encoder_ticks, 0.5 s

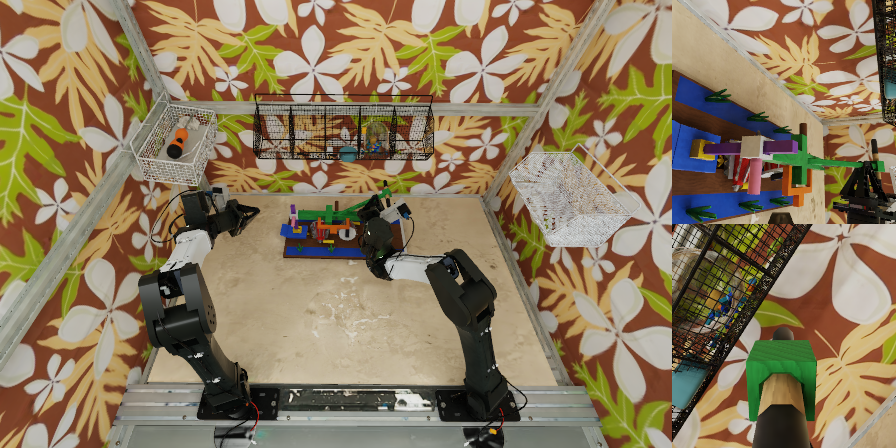R joints 35 123 76 56 44 51, 532 -66 212, 98 -15 9, -1 -57 -82, 12. L joints 17 102 74 -8 55 -42, 480 307 209, 68 -64 -34, 3 -44 90, 0. Camera -109 64 874, 63 0 -78, 0 -100 1
2449,3451,2909,2686,2547,2628,12,2244,3204,2891,1958,2673,1572,0

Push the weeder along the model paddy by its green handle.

2511,3520,3042,2618,2610,2625,0,2244,3204,2891,1958,2673,1572,0
